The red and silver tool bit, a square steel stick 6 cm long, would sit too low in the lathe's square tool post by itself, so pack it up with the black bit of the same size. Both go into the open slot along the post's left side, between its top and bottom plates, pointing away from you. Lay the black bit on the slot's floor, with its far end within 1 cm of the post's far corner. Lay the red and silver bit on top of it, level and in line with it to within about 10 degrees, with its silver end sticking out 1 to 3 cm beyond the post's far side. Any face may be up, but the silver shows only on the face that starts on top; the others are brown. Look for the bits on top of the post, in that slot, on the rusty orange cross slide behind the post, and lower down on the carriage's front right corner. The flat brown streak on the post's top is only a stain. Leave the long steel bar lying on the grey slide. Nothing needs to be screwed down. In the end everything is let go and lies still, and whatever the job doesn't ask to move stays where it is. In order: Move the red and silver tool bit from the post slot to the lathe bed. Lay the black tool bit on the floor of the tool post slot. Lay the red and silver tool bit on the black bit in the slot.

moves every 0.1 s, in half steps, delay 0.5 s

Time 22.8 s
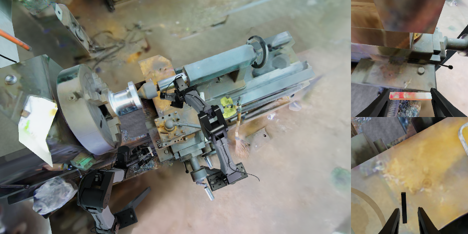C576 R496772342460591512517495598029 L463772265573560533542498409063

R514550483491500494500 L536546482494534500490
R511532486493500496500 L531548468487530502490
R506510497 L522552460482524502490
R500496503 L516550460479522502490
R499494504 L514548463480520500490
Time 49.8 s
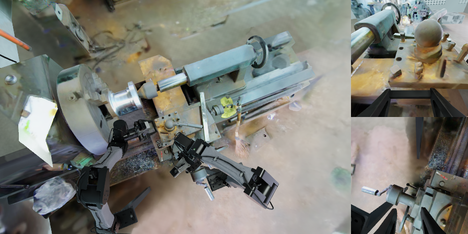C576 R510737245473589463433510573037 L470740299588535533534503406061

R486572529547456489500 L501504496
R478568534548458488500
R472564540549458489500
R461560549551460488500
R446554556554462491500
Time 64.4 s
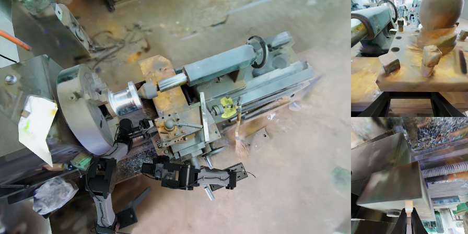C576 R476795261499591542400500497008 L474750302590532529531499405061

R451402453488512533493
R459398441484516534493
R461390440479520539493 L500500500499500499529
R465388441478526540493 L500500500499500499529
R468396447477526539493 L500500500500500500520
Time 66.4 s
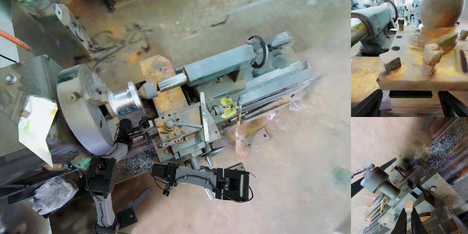C576 R499751239498600494412501547008 L474750302590532530532499405088

R447406523471550536493 L484430462495502517492
R444404526472550534493 L484416462496502518492
R438400532472550537493 L488412463502500516494
R431394536475550540493 L492418462504500510500
R427390544477548541493 L498426459509500506500
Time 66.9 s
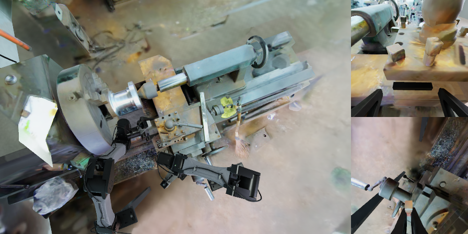C576 R503743240490596475433512573008 L471749300589535529532497405088

R429388548478548543493 L501426459511500503500
R429386551478548543493 L499420458516500501500
R432386553477548541493 L498410456521502498500
R432384556477546541493 L494408452527504495500
R430384560477544541493 L492410448532506492500
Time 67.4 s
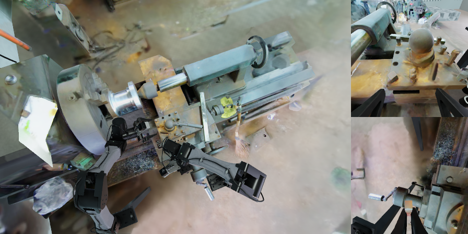C576 R503737243479590461458527586008 L470734296588538529530503405080

R433386563475544540493 L491416438538510490500
R433390566474542539493 L488418432542512488500
R435396568471540539493 L495414431551516488500
R435400570469538537493 L506410433555518489500
R435400570468536536493 L522402440558520492500
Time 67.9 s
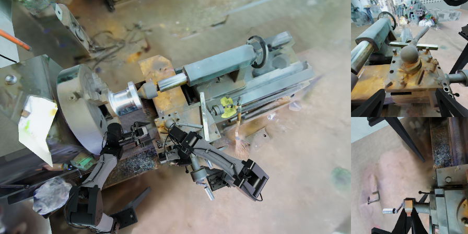C576 R500729248462581454480541589008 L469724289588536531530509405080

R436400572471532536493 L532402447556518493500
R444410557481524534493 L528418460544514495500
R447414555482520533493 L528434463534512497500
R447418552482520533493 L525448466525510497500
R446420556485518533493 L522454466521508498500
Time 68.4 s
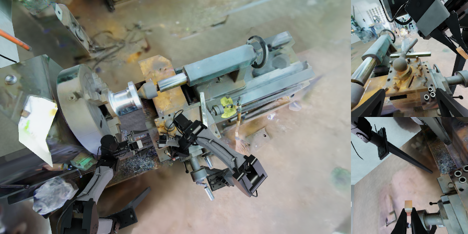C576 R495720256444566450500560580008 L468715278591524532526526407080

R450424555486516531493 L518460470518506498500
R450424555492514531493 L512466476514504500500
R454426550496512533493 L508472477511504500500
R457428547498510531493 L507476479508504500500
R458430546500508531493 L507476479508504500500
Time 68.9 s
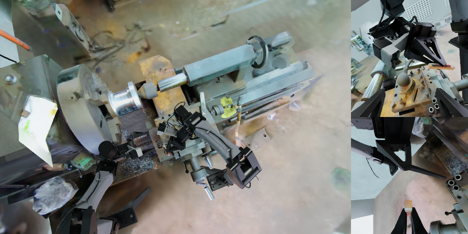C576 R489715262433551446509578562008 L471705274594516531522544413080

R457432547503508531493 L507476479508502500500
R460434544502508530493 L507480482507502498500
R464436540505508530493 L505492489
R467436540510506530493
R471438539516506529493
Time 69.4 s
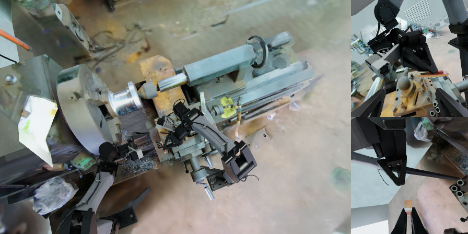C576 R485713265429543443512586550008 L472703273594515531521546414080

R471438539519504529493
R472440537520504531493
R472440537520504531493
R476448533520502528493
R483460523519502521493
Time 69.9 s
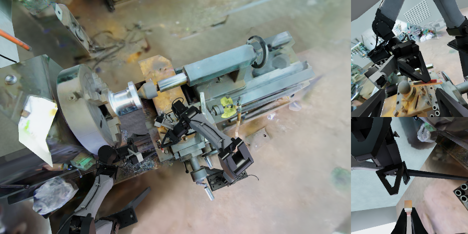C576 R483712266428537442513590542008 L473700271594513531520550416080

R489474514514500514493
R494484506510500510493
R499488501509500506493
R500490500506500503493
R501492499
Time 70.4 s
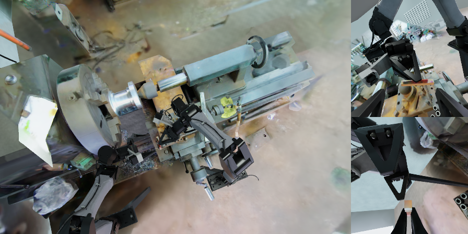C576 R480706270423533445505589545008 L473700271594513531520550416080

hold
hold
hold
hold
L504502504497502503500
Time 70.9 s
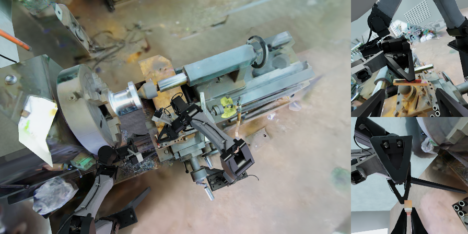C576 R479705271422532446502587548008 L473700271594513531521550416080

L509502506494506503500
L517502508493508504500
L520498511493508504500
L519498512493508504500
L517500511494506503500
L517504511
L516502510
L514500511
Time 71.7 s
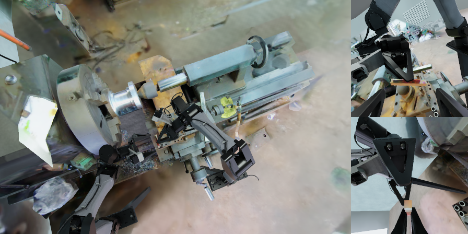C576 R479704271422532446502587549008 L475700271595514528519548414080

L510496515
L507494515
L504496515
L503494514
L503494514
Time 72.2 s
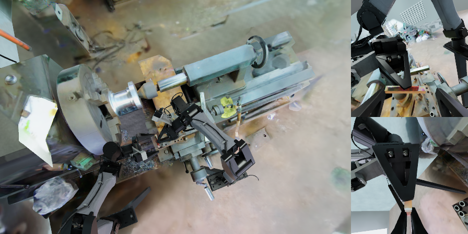C576 R479704271422532446502587549008 L478701271596516525516546412080

L503494514
L502496513
L499502510
L497504506
L497504503
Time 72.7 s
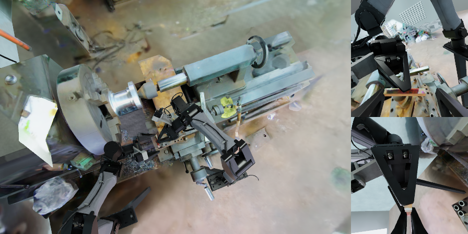C576 R479705271422532446502587549008 L479701271596515525515546412080

hold
hold
hold
L497498503503500500491
L499496504501500501491
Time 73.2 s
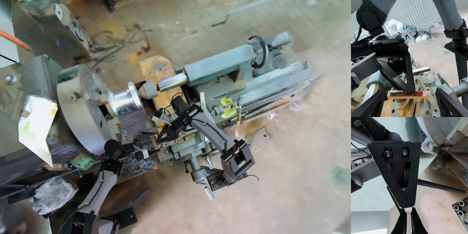C576 R479705271422532446502587549008 L479701273595516525515545412080

L499496504500500500470
L497498503500500500474
L499500501500498500483
L499500501500498500483
L499500501500498500483
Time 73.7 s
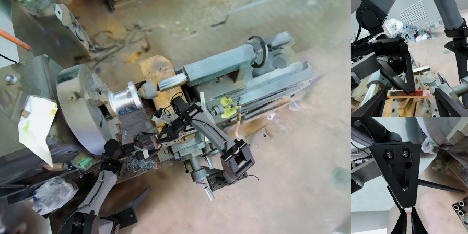C576 R479705271422532446502587549008 L479701273595516525515546412074

hold
hold
hold
hold
R500500500500500500520
R500500500500500500520
R500500500500500500515
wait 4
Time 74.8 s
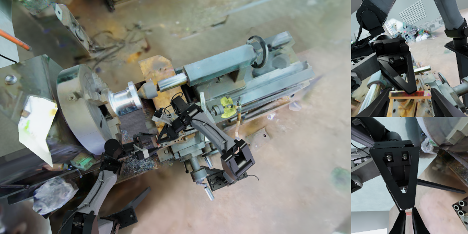C576 R479705271422532446502587549026 L479700274595517526516546413063

hold
R504498504
R510498507
R523494519501502501500
R536494532504506501500
R550494552506512500500
R559498560504516499500
R543502542503510497500
R544506540504512496500 L499506501497500500490
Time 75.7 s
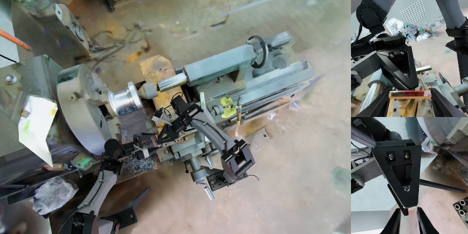C576 R480703272422532446502587549026 L479700274595517526516546413063

R547508546504516496500 L499514507494500500490
R543510542504514496500 L499514507493500502490
R553506551507520496500 L496528518484498502490
R557500550510520496500 L493540530479496502490
R547498540511518497500 L493540533476496502490
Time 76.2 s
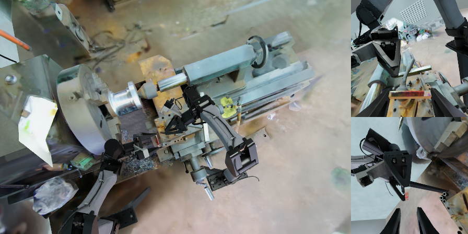C576 R489700282417533456507585552026 L479700274595517526516546413063

R550492537511518497500 L484542548470490502490
R550490535511518497500 L474544561467486502490
R539496526508514497500 L475534554473488502490
R531500522507510498500 L471546556469486503490
R523502514506506497500 L470554557466484503490
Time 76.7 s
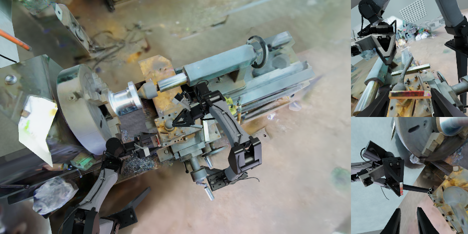C576 R498701291413536467516584552026 L479705275595519525516541410063

R516502510506504497500 L473544551472486503490
R513502507504504499500 L473558551470486505490
R509500503 L475566548470486505490
R507500501 L481556543475490503490
R507500501 L481566537475490503490
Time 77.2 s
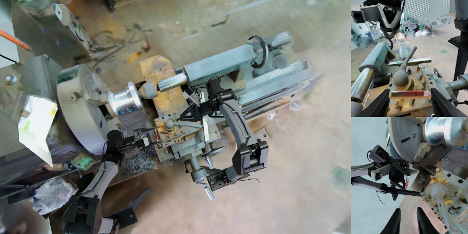C576 R505699297410539478522582553026 L475713284593524528521526406063

R507500501 L484562534477492503490
R504500501 L486560534480492503490
L488544527484494502490
R501504499 L489538520486494500490
R501504499 L489532520489496500490
